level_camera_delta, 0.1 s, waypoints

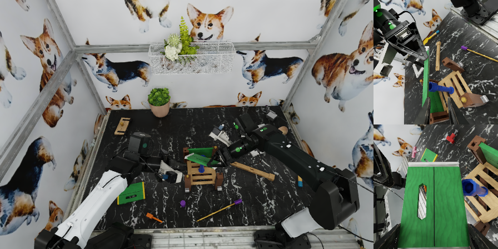R 97 675 375, -78 61 -13, 43 67 60, 86. L -26 645 338, 90 43 12, -24 68 -69, 23. Camera 891, -1 76 64, 100 1 0

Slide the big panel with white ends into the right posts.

R488504483494497505459 L499501500500499500500
